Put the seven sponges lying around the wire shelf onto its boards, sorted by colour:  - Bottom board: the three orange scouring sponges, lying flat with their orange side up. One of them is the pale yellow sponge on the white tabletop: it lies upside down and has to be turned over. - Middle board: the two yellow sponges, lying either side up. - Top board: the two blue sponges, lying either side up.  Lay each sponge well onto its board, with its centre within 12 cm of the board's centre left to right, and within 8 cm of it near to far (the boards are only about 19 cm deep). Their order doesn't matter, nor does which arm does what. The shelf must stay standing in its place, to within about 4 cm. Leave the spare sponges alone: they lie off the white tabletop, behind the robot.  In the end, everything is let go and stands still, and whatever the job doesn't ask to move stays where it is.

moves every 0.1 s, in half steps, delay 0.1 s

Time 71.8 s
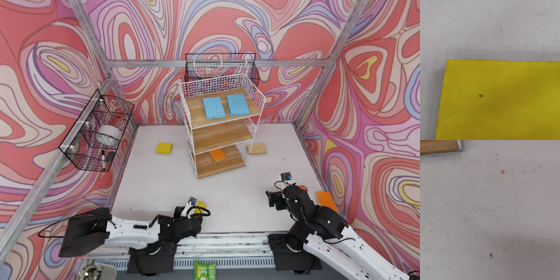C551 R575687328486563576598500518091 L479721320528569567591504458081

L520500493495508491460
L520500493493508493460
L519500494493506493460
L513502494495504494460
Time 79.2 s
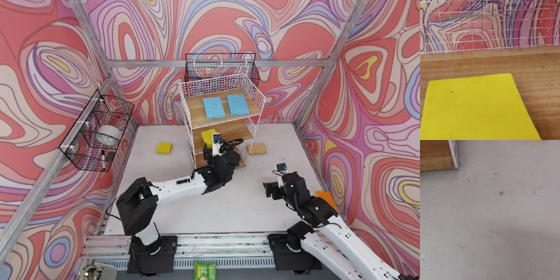C551 R574688340487565575598498519091 L503652373484514598598496517079

R478488592503472500500 L493468420493510501511
R482488594504472502500 L490478415488514505506
R479482567508476503500 L486488437491508505500
R481484566508476503500 L476506449490510509500
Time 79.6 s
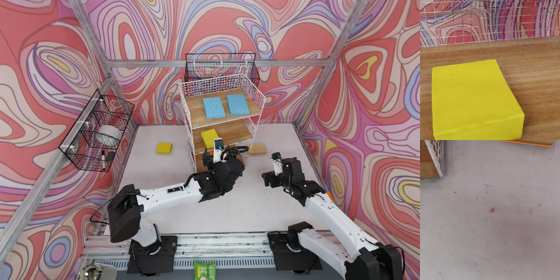C551 R575692353486572568597496525091 L505648362492517598599495509090

R485486570507476505500 L467518454485514511500
R495494588501478504500 L463524447481522512500
R496500592501476504500 L463520450481526506500
R494502589501474504500 L463524456480528505500
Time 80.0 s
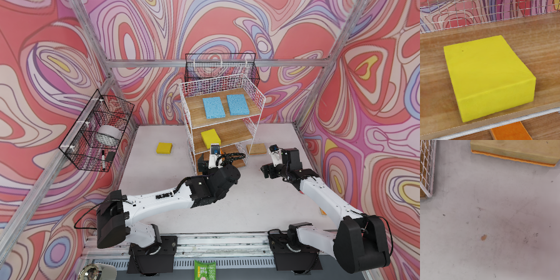C551 R577694365482574564595497530091 L501650356498523597600500502090

R494500589504474504500 L464530463481528506500
R488494562504478504500 L476524473484520506500
R488496559504478504500 L476524479485520508500
R488498562504478504500 L474526480485520508500
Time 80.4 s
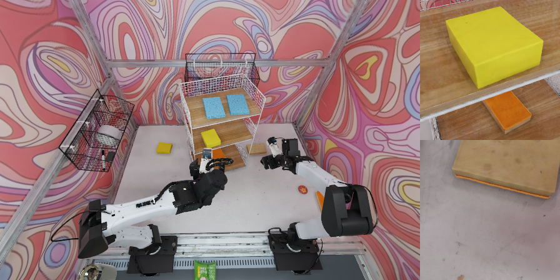C551 R579697377478576561593497536091 L497654351509530595600499490090

R495504572503480506500 L467528478484520506500
R493506555503482506500 L474518480488516505500
R489502542503482506500 L480516483490516504500
R487496536503484506500 L481520485490514504500
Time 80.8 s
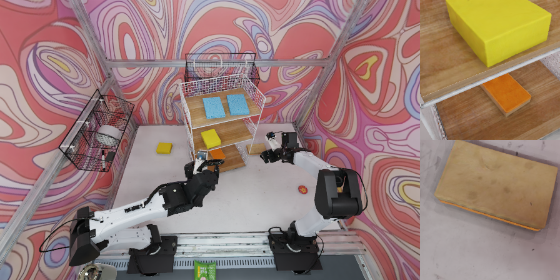C551 R580699388475577559591498541091 L493657349516536592598500482090

R487496536503484506500 L478520485491514505500
R489500529501486507500 L482512486493512504500
R488504519498488507500 L485510486494510503500
R488502511498490507500 L489508491494508503500
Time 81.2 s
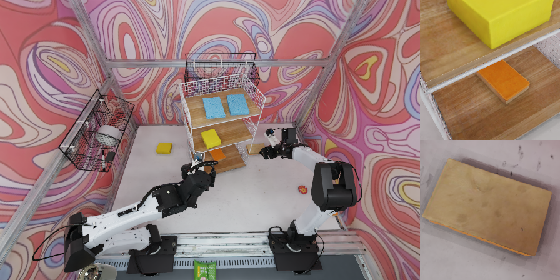C551 R581700394473576559590497544091 L491659348521540589597500477090

R487500506498490507500 L486510491494506503500
R487500506498490507500 L485508492494504503500
R490502509498490507500 L482508489497504503500
R490506509497490505500 L481508490497504503500
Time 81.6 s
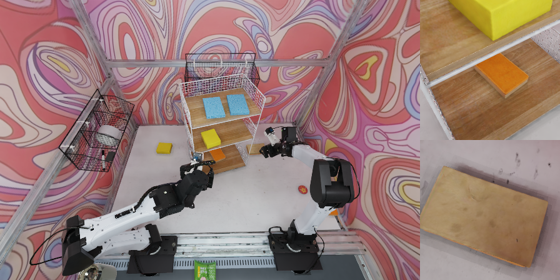C551 R581700397472576559589497546091 L490660348523542588597500475090

R487506504497490505500 L484506491
R487504498495492507500 L489502494
R486500494495492507500 L492502494
R486500494497492505500 L493502495
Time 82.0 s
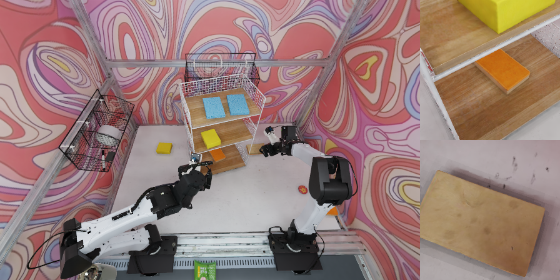C551 R581701399472576559589497546091 L488661347524542587596500473090

R486500491497492505500 L493502495
R486502491495492507500 L493500495
R486502491497494505500 L493500495
R492502494498496504500 L495500497
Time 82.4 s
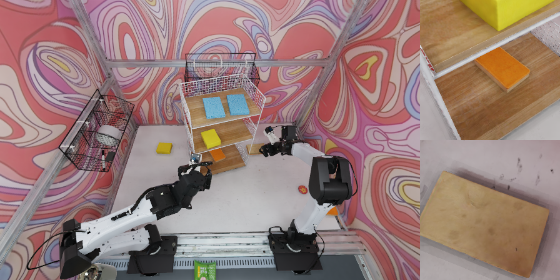C551 R581701398469576558588499548091 L488661347524543587596500473090

R495500497
hold
hold
hold
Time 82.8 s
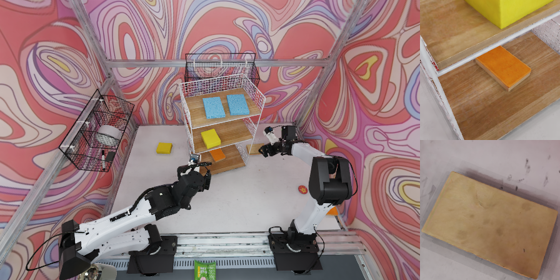C551 R580701398467575557587501549091 L487661347524543587596501473090

hold
R493508519503502500460
R488516540506502500460
R476532560506502500468
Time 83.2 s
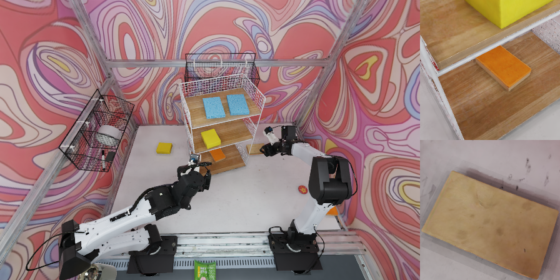C551 R580702399467576557587501549062 L487661347524543587596501473090

R468540575508502500488
R465530566510502499494
R471534558510504499500
R479540554509506498500
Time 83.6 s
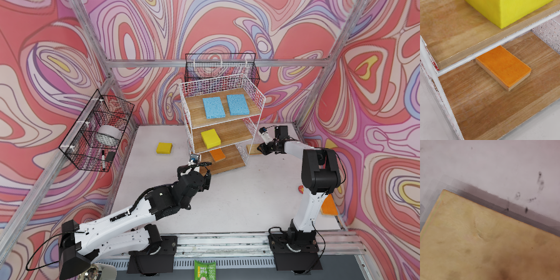C551 R575710406465576555586502551041 L487661347524543587596501473090

R488544543506506497500
R493546531506506497500
R496532517503506497500
R498522513503506497500
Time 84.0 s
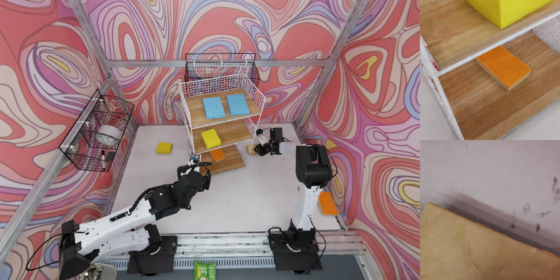C551 R573718410465576555586503551041 L487661347524543587596501473090

R498518507503504497500
R500516506
R500512494503504497500
R500510482504504496500
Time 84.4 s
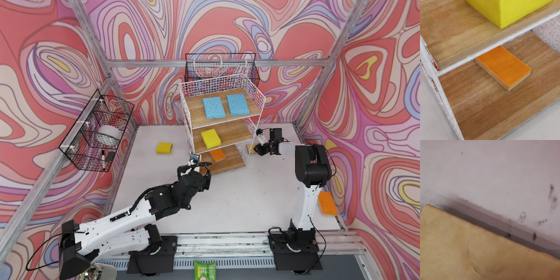C551 R573719411465575557586502551041 L487661347524543587596501473090

R499510460503504497500
R501510438
R501512421495504497500
R500512414492504497500
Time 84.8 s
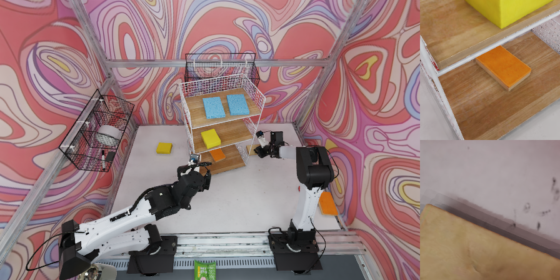C551 R573719408465572560586499551041 L487661347524543587596501473090

R500514414492504497500
R499514415492504497500
R502514415490506495500
R502516415489506497500
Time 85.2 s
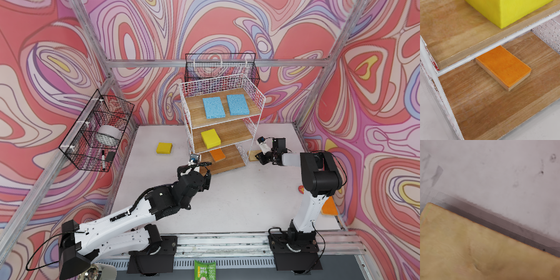C551 R573719396465572560586499551041 L487661347524543587596501473090

R503516425489506497500
R503516435489506497500
R502516455492504497500
R502516466492504497500
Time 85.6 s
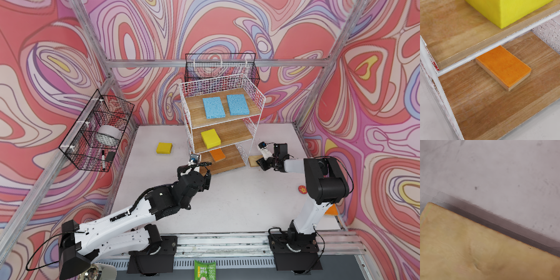C551 R573719388465573559586500551041 L487661347524543587596501473090

R503486479495504497500
R501458486497504497500
R502440482495504497520
R502428485495504497520
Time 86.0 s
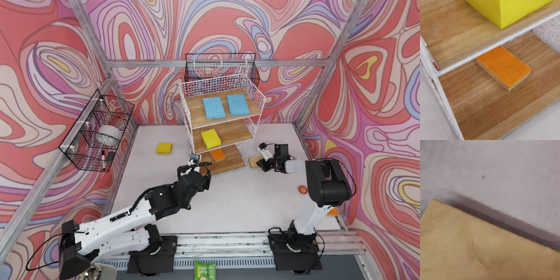C551 R573717385465574557586501551045 L487661347524543587596501473090

R502444493497504497511
R502468493497504497500
R502490490496504496500
R502494493497504497500
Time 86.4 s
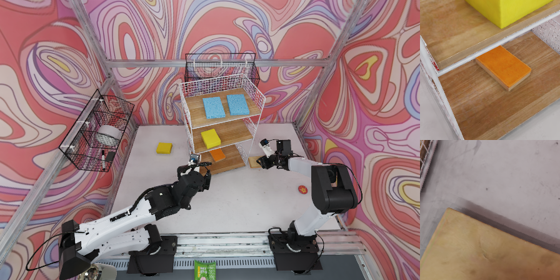C551 R573710384465575556586502551060 L487661347524543587596501473090

R501490499
R500486503503504497500
R501486504503504497500
R501486504
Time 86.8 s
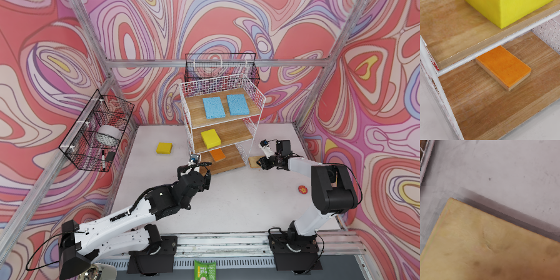C551 R573711383466576555586502550060 L487661347524543587596501473090

R503490506
R501494504
R500496503
hold
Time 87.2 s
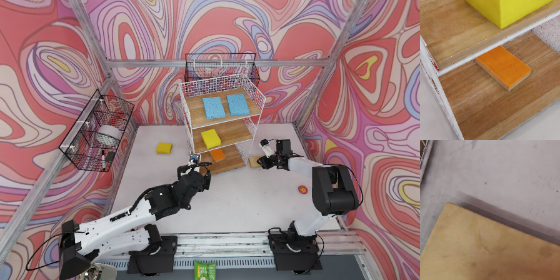C551 R573709384468576556587501549060 L487661347524543587596501473090

hold
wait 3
R498492507506486495531
R499482514510474491531
R506480516508462485516
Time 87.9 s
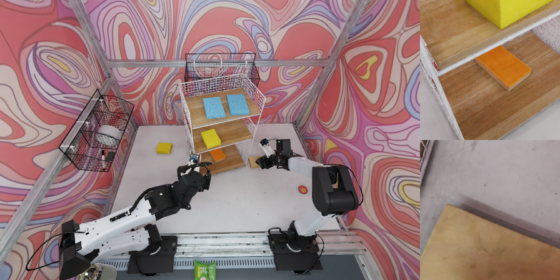C551 R573708384467576557586499551083 L487661347524543587596501473090

R511486512502452482500
R518498502493448480500
R520518493484446476500
R519532480477444478500
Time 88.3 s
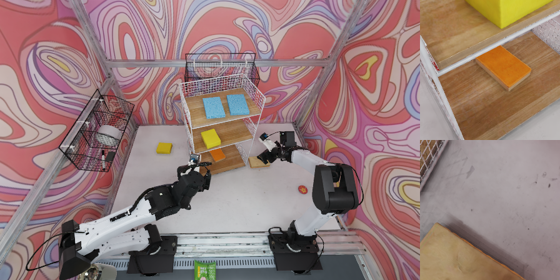C551 R576700391464575556575487565091 L487661347524543587596501473090

R518534473474442477500
R520534469474442480500
R522532467474442480500
R520534463473442482500
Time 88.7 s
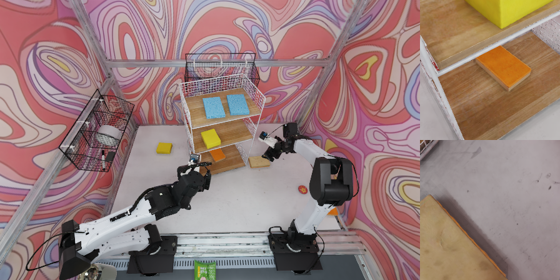C551 R580698393463583543554482582091 L487661347524543587596501473090

R520534463473444482500
R519534461471444483500
R518534460470446481500
R515536460472460487500
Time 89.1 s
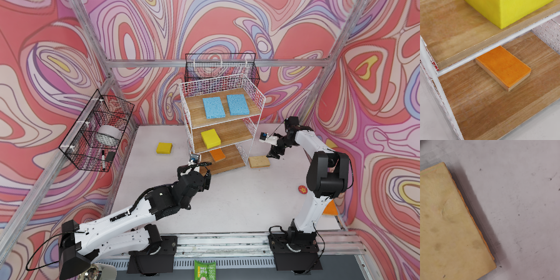C551 R582696394464588529530481594091 L487661347524543587596501473090

R517538456470460487500
R518538454468458486500
R516534461467456484500
R514532455466456483500
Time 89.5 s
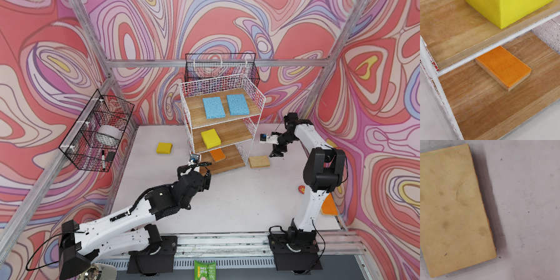C551 R584695393466592518509484598091 L487661347524543587596501473090

R507534448464462487500
R504534445464468490500
R499536448468478494500
R498536453472486496500
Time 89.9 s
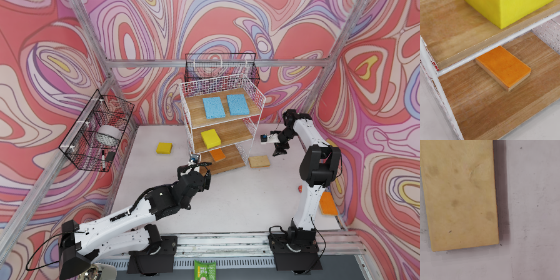C551 R585694393471595508493489599091 L487661347524543587596501473090

R501538459475492499500
R502536466477494499500
R502536469479496500500
R502536472479496500500
